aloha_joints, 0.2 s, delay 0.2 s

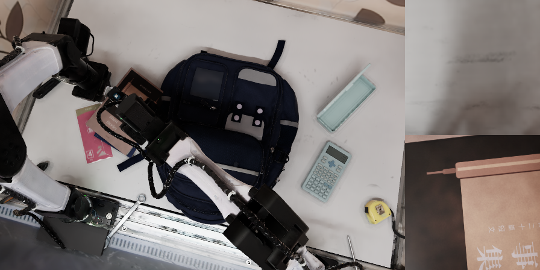R joints 62 133 99 -16 1 0, 279 218 53, 32 57 -76, 88 -47 1, 59. L joints 9 111 70 -51 7 -79, 329 339 20, -1 -12 -99, 100 -4 -1, 40. Camera 154 1 749, 16 4 -99, 24 -97 0
[0.158, 1.930, 1.219, -0.895, 0.119, -1.373, 0.43, 1.074, 2.323, 1.729, -0.285, 0.012, 0.001, 0.64]

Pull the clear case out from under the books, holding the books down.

[0.222, 1.873, 1.314, -0.997, -0.074, -1.319, 0.36, 1.074, 2.323, 1.709, -0.292, 0.002, -0.003, 0.64]
